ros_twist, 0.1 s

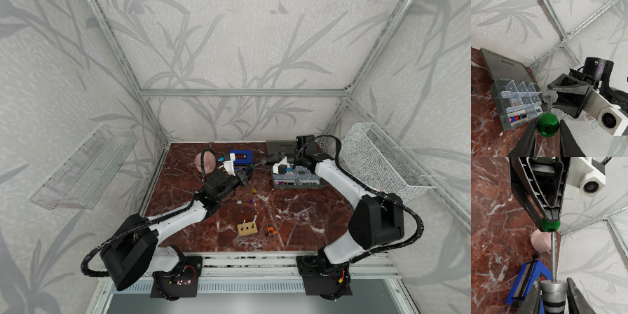R 368 -73 258, 11 96 -26, 54 16 83, 24. L 328 -9 264, 65 -76 -1, -47 -41 78, 22. Camera -45 55 798, 63 1 -77, 0 -100 -1

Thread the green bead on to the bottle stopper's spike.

right_twist: {linear: {x: -0.014, y: 0.024, z: 0.000}, angular: {x: 0.00, y: -0.01, z: 0.06}}
right_gripper: {position: 0.000}
left_twist: {linear: {x: -0.001, y: 0.001, z: 0.004}, angular: {x: 0.00, y: 0.00, z: 0.00}}
left_gripper: {position: 0.000}
